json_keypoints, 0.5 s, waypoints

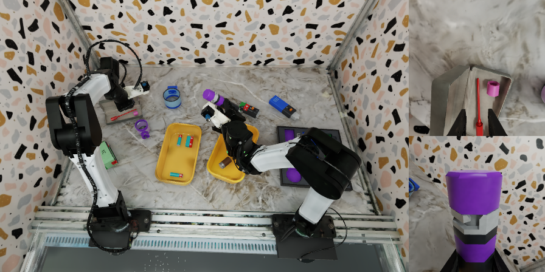R 367 -37 189, 98 20 -3, 16 -69 70, 35. L 456 347 73, 33 -4 -94, -83 -49 -27, 24. Camera -136 0 842, 50 3 -87, 3 -100 -2
{"right": {"points": [249.9, -61.4, 192.3, 362.9, -18.4, 169.3, 371.9, -56.3, 208.0]}, "left": {"points": [416.2, 351.8, 186.7, 437.3, 336.2, 67.5, 474.1, 358.0, 79.4]}}

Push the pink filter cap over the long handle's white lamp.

{"right": {"points": [249.9, -61.4, 192.3, 364.0, -23.1, 174.1, 370.8, -51.7, 203.3]}, "left": {"points": [418.7, 349.2, 139.8, 434.9, 332.4, 20.1, 471.9, 353.8, 30.1]}}
